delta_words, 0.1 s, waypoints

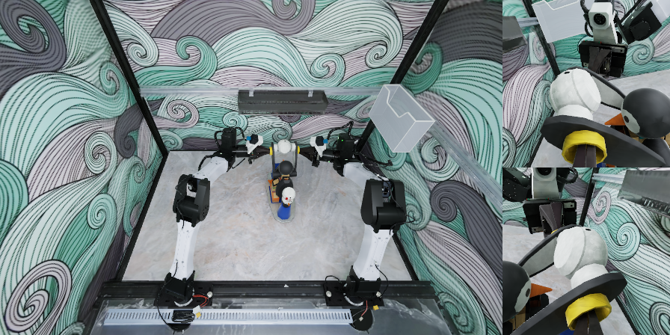R 217 631 647, -94 9 32, 29 -26 92, 0. L 78 630 642, 99 8 11, 9 24 -97, 0. Camera 869, 0 75 66, 100 0 0

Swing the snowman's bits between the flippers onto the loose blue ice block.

R left 7 down 27 away 16 tipnear 5 L right 2 down 31 away 20 tipnear 1 cw 2
